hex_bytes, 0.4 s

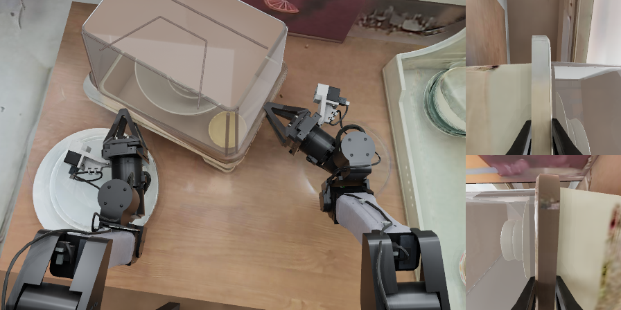R 73 764 291, -78 1 63, 1 100 -1, 21. L -208 766 276, -9 -1 100, -4 -100 -1, 21. Camera 896, 0 97 25, 100 0 0

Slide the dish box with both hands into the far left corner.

897817A6A80B6A680FFFF95780A8867ECA377E8FFF
